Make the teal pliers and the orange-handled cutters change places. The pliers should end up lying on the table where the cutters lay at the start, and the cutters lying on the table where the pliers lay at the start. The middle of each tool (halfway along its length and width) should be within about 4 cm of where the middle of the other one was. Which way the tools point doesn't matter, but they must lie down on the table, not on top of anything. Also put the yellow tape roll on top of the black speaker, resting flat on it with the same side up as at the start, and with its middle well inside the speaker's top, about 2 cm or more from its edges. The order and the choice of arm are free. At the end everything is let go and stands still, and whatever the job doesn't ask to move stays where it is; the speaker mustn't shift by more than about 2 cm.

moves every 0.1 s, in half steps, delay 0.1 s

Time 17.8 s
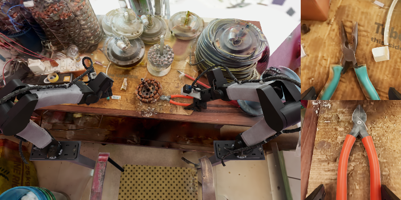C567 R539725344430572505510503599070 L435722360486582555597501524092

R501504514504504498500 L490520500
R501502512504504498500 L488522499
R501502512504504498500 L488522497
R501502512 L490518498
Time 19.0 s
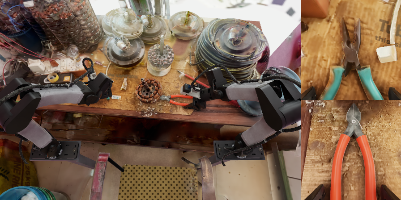C567 R539725346431572508512501599054 L433724360485583554597502524075

R500498500500500500460 L500502498498502500460
R500500500500500500460 L502504496498502498460
R500498498500500500460 L502504496498502498460
R500498500 L502504496498502498460
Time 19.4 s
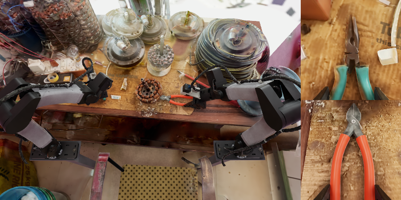C567 R539725346431572508512501599054 L433724361484582554597502524057

L502504496
L502504496
L502504496
L502504496
L502504496
L502504496
L502504496
L502504496
L502504496
L502504496
L502504496
L502504496
L502504496
R510496496 L502494496
R522494495 L500484496
R538490492 L500466496
R549486486 L502448496
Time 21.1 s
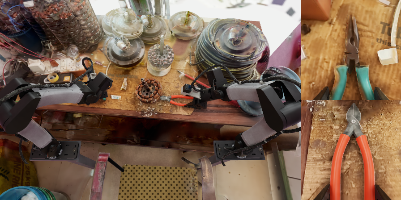C567 R541725345433573507513502599054 L433724360485583554597502524057

R549476482 L487428485500504500490
R541464476504492506490 L471410483506508500490
R521468479504490508490 L472418493510506498490
R511454472502490510490 L453420482510512500490
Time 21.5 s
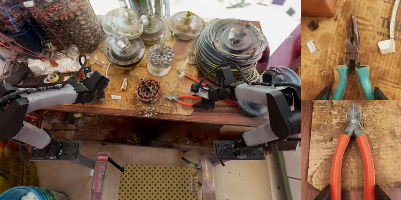C567 R550722344435576510515500599054 L431716357489585552598500521057

R505440468500490510490 L435428467506518504490
R499416468501490512490 L418420452506524506490
R491398474503492512490 L416406450508528504490
R459404470501494514490 L422412452506528506490
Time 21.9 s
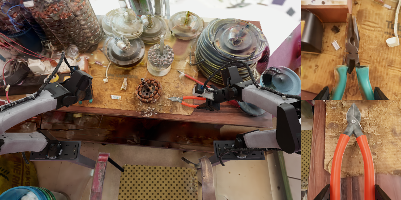C567 R552713340436576509514500599054 L420705350495584554599498513057

R434416461499498514490 L426426451502526508490
R414436460495502514490 L454456464498522510490
R413446472495510512490 L479474479498516508490
R414450492498516510490 L498480496502512506490
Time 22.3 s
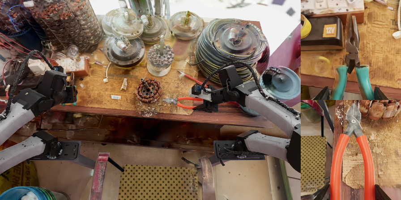C567 R542704331433574505510502600054 L410699343498585552600500503057

R435454513504518510490 L502476508508506502490
R427448523507518514490 L499472514512502501490
R417446526511520515490 L499470516512500501490
R399442525513518517490 L499470516512498501490
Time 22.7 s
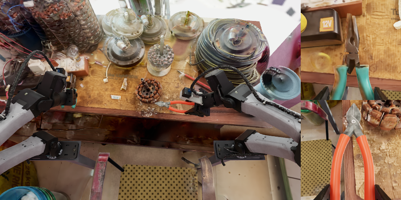C567 R534702328436576507516505599054 L411700342499586550600501500057

R413448526513514517490 L499472516512498499490
R410452536513518517490 L499476514510496500490
R404454538513520517490 L498486508508498500490
R388452537513520519490 L498494506
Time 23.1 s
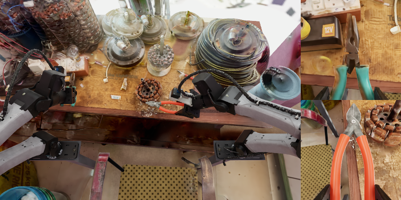C567 R523700327437577510520504598054 L411697344499584554600501500057

R404450534515516521490 L500498504
R404452542515518523490
R398452545515520521490
R380454543515520521490
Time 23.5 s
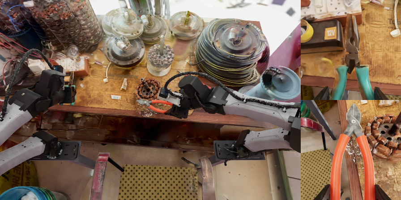C567 R512700328439578514526503596054 L410696344499583555600501501057

R398454537515516523490
R400456541515518523490
R398462547513518523490 L500504498
R380464549513520523490 L500504498
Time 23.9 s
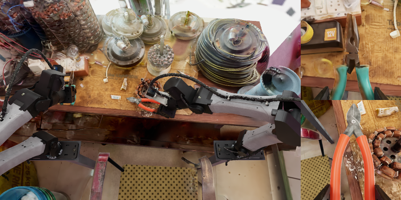C567 R501701330440578519532501595054 L410696344499583556600501501057

R398464541513514523490 L500504498
R402464542513516523490 L500504498
R398466547513516523490 L498504498
R383472553513518523490 L498504498
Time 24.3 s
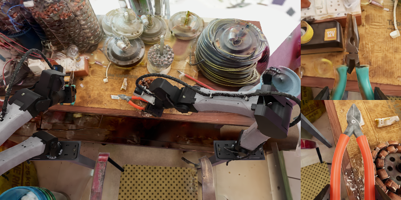C567 R489702332442578523538501593054 L410696344499583556600501501057

R402472544513514521490 L500504498
R408476546513516521490 L500504498
R404478550513516521490 L500504498
R389482557513518521490 L500504498
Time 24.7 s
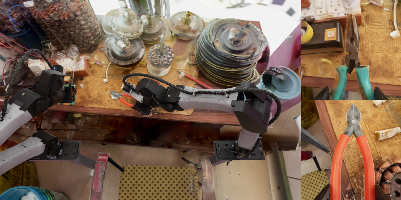C567 R478705336443577527543500590054 L410696344499583556600501501057

R412482546511514519490 L500504498
R416488546509514516490
R414490548509514516490
R399494557511516517490
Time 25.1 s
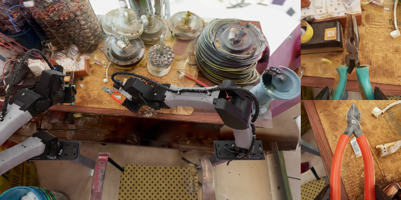C567 R467708341444577531548500588054 L410696344499583556600501501057

R420494546509512514490
R428502545510512510490
R428504547508512510490
R417504554509514512490
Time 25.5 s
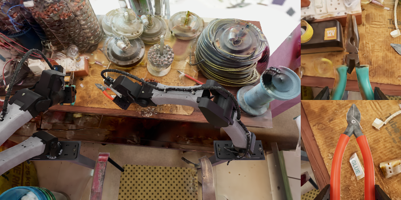C567 R457712346445577533552500586054 L410696344499583555600501501057

R428504547509512512490
R442504543508510510490
R452500540508508508490
R454492540510508510490
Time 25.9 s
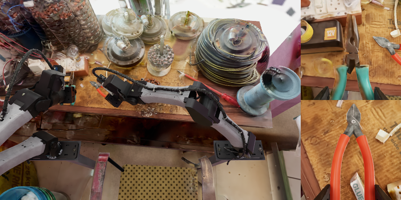C567 R449717350447577535554500584054 L410696344499583555600501501057

R458490538510508510490
R464490536510508510490
R466490536510508510490
R470490535509508512490
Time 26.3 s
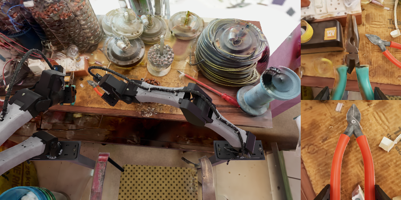C567 R446719352448577535555499583054 L410696344499583555600501501057

R468490535509506512490
R468490535509506512490
R468486535509506512490
R475482531509506512490
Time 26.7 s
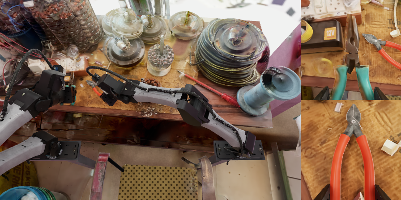C567 R444721353448578535556500583054 L411696344499583555600501501057

R479480527509506512490
R479478527509506512490
R477478527511506515490
R477476527511504515490
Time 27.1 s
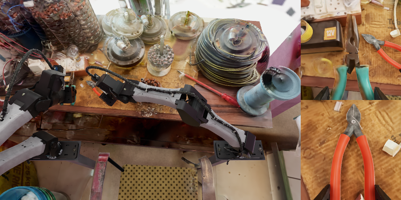C567 R444721353449578536556499583054 L411696344499583555600501501057

R479480523509504512490
R481482519507502512490
R483484515508502510490
R489486512506502508490
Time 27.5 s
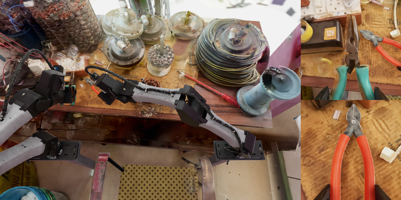C567 R441719355446575539557499582054 L411696344499583555600501501057

R496492508
hold
R504502500
R506506498
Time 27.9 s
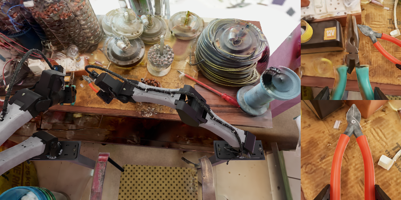C567 R440718356444572541558499581054 L411696344499583555600501501057

R506506496
R506506496
hold
R502496498
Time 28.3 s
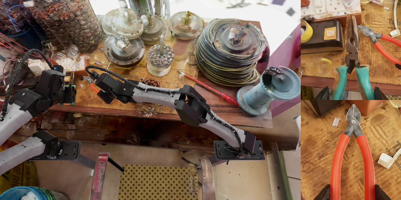C567 R441719356445573540558499581054 L411696344499583555600501501057

R500492500
R500492500
R500492500
R498502502498498500490
R498508504498496500490
R498514506
R496518506
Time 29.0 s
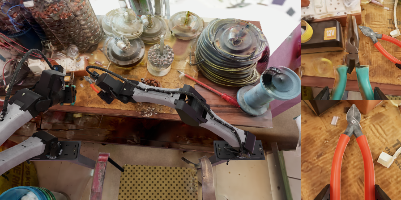C567 R441719357445573540558499581054 L411696344499583555600501501057

R494524504498494500490
R492530502498492500490
R490534500498490500490
R490536498498492500490
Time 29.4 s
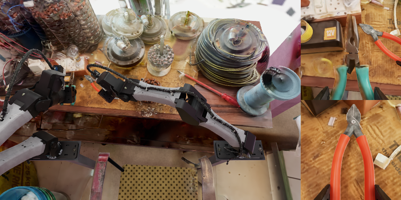C567 R441720358444573540557499582054 L411696344499583555600501501057

R492534496498494498490
R494530496
R494526494
R492524494
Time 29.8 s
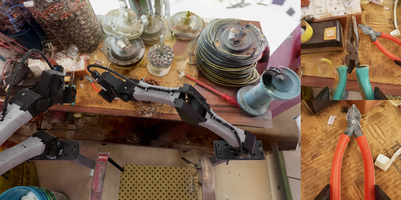C567 R441721359444573540557499582054 L411696344499583555600501501057

R494524496
R494520496
R494510496
R492494500
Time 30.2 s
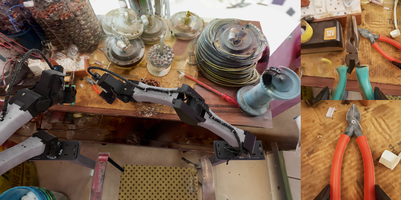C567 R441725358445574538556499583054 L411696344499583555600501501057

R496494500
R496494500
hold
hold
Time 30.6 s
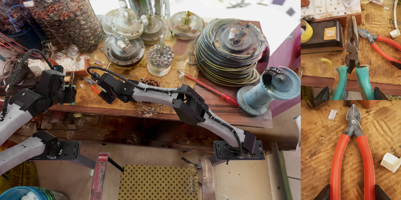C567 R440724358444574538555499583054 L411696344499583555600501501057

hold
hold
hold
R502500498500500500533
R502500498500500500533
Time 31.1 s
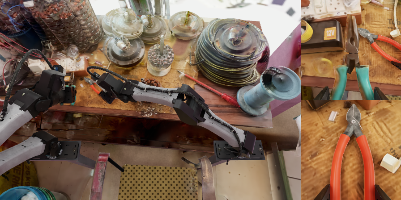C567 R440724358444573538555499583058 L411696344499583555600501501057

R502502498500500500528
R508508496
R512512495496500494500
R512512497496500494500
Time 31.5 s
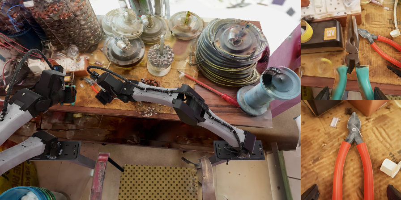C567 R439723359442571539555500583086 L411696344499583555600501501057

R512512495496500494500
R510512494498500494500
R510510496
R508494496
R504478498
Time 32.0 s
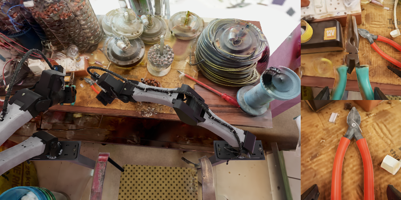C567 R440725358444573538555499583086 L411696344499583555600501501057

R500458500
R498440502
R500408508
R505386512502502506500
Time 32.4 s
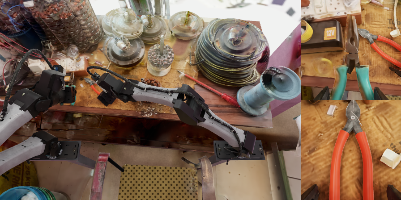C567 R442723357446576537555499583086 L411696344499583555600501501057

R505398512502502506500
R519396519502504506500
R537406522500506502500
R549410524498508500500
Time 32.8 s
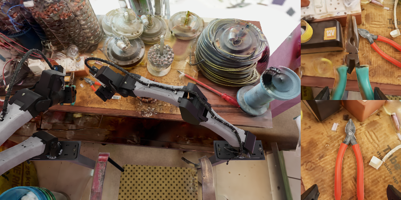C567 R443710359445575538556499583086 L411696344499583555600501501057

R559412523498510498500 L522494497
R565418519496510496500 L542490496502502500490
R567426515496510496500 L556484495502502500490
R571436515496512496500 L566468497506500498490
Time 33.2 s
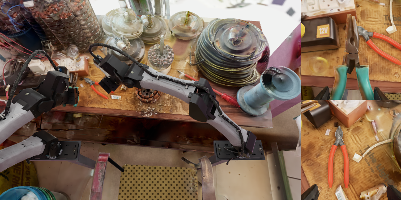C567 R452696363448575540560499580086 L416698342501585553600502495057

R577444514494514496500 L570456503510496498490
R579446514494516496500 L576454503512496499490
R557458513496512498500 L548464504510492498490
R560462511496514498500 L546466502508490498490
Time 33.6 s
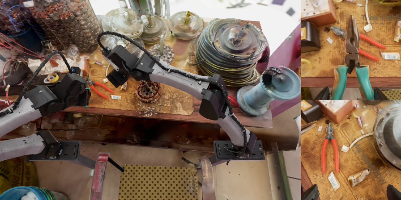C567 R463688365452578541564499577086 L430694341505584555599501490057

R568468509496514498500 L552464502508492500490
R582470508496516496500 L572460501510496500490
R566466511498514498500 L556464503510496500490
R565462513500516500500 L550466502510496500490
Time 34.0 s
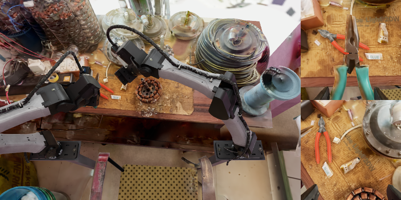C567 R474685365456580541568499574086 L441691340506583555599501488057

R570470511498516500500 L552464502508496500490
R586482506496518496500 L570462501508500500490
R568482509498516498500 L554468502508498500490
R568480509500516500500 L554470500508498502490
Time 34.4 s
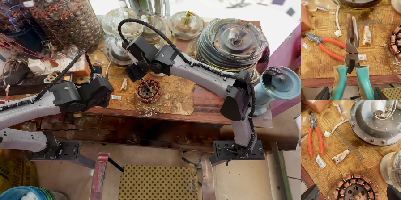C567 R485681366460582542572499569086 L452688339508582556599500485057

R572486507498516498500 L556470501508498502490
R586490506498518498500 L574466499508502502490
R566486509500516500500 L554470500508500502490
R566486507500516500500 L552474500508500502490
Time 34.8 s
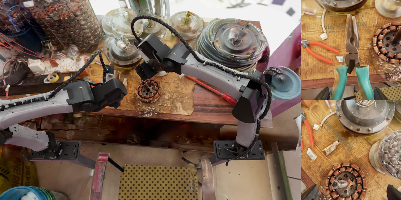C567 R496680366465583543576499564086 L464686338511582556598500482057

R568490505500516500500 L554476500508500504490
R584500504496518498500 L572474501508504504490
R568496509498516498500 L554478500506502504490
R566494509500516500500 L554480500506502504490
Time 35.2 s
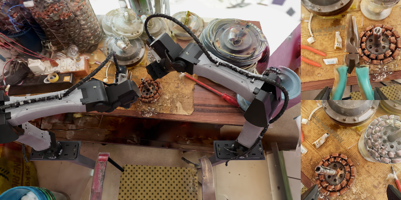C567 R508680366469584544581499559086 L476684338513582556598500478057

R570500503498514500500 L556482501506502504490
R584506500496516498500 L574484499506504504490
R564496505498514500500 L556488501506502504490
R562496503498512500500 L554494500506502504490
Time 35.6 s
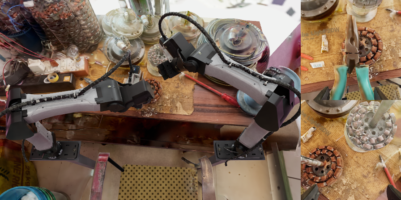C567 R519680366473585545585499553086 L488684337515582556597499475057

R566502499498512500500 L556498501506502504490
R582510498494514498500 L574500501506504504490
R564504501496510500500 L556500501506504504490
R560500501498508500500 L552508504506504504490
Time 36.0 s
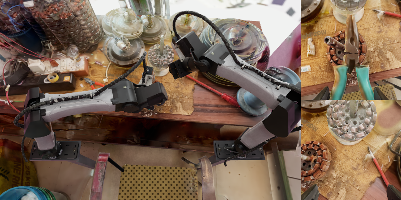C567 R531680366477586546589499546086 L499685337517582555596499472057

R564506497496506500500 L554516506506504506490
R578510496494508498500 L572520509504506504490
R560504499496506498500 L556518505504506504490
R560504497498504498500 L548530504504508506490
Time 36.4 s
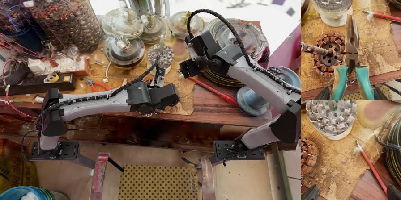C567 R543681367480587546591499541086 L509690338518581555595500470057

R564508495496504498500 L548534506502508506490
R578510494494504498500 L566542511502510502490
R560504499 L554534506502508502490
R552504496498500500500 L548542508502508502490
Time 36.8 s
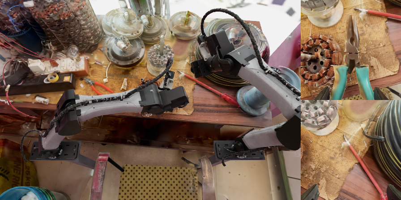C567 R554681367483587546593499536086 L516697339518582554594502467057

R552508494496500500500 L547544512502508502490
R564508495 L557552519502508500490
R550504498 L545542516500508500490
R522502495 L539550518500508500490
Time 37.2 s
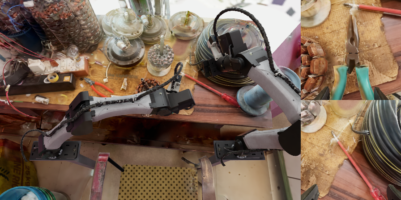C567 R564681367485587546594499533086 L524706340519583553593502464057

R498506494496494500500 L537548520500506500490
R494508494496494500500 L541548526500506498490
R494506496 L537546528
R494506496 L523544525
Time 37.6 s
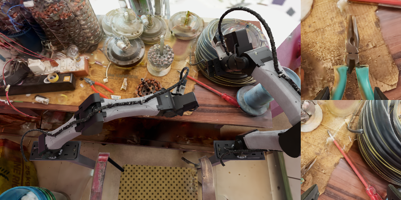C567 R565681366484587546594499534086 L528715342520584551592502461057

R496506496 L517532521
R496506498 L515522517
R498506498 L515516517
R498504500 L513514517
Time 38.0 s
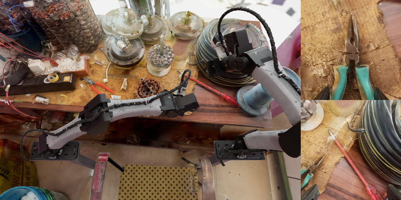C567 R565681366483588545594500535086 L530721343520584551592502460057

R498504500 L511514517502502498490
L509514516
L507516516
L505518514
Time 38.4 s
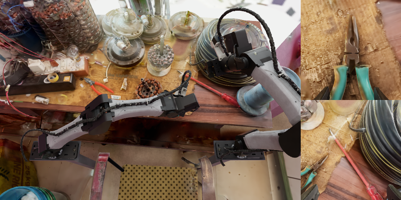C567 R564681366483588545593500536086 L531723344521584551591501460057

L503516512
L502512510
L500508510
L500506510
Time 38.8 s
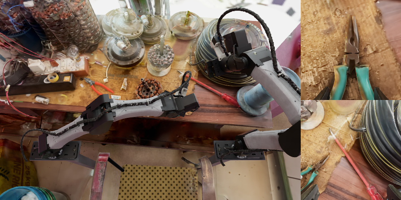C567 R564682366483588544593500536086 L532724344522584551591501459057

L500506510
L500506510
L498504510
L498504508
L498504506
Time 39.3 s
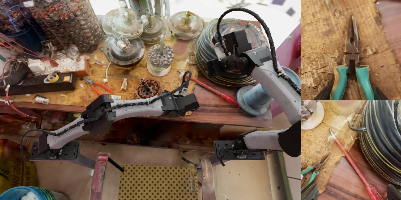C567 R564682366483588544593500536086 L532724345522583551591501459057

L498504506
L496504504
L496504502
L496504502
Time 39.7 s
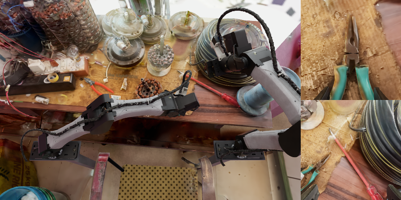C567 R564682366483588544593500536086 L532724345522583551591501459057

L496504502
L496504502
L496504502
L496504502
L496504502
L496504500
L496504500500500502530
L496504500500500502530
L496504500500500502527
L498502496
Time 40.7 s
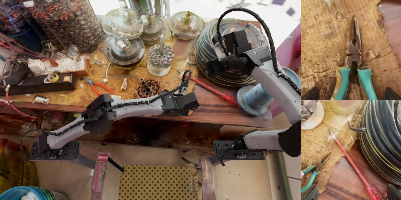C567 R564682366483588544593500536086 L531725347521583552592502460085

L502500490
L502500490
L502500490
L500500492
L500500494
L500488496
L500476496
L500460496
L504444498
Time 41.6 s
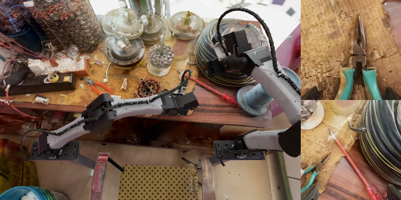C567 R564682366483588544593500536086 L530725346519584551592504460086

L504422492
L501410484498500496500
L480394465498498498500
L462378448498496496500
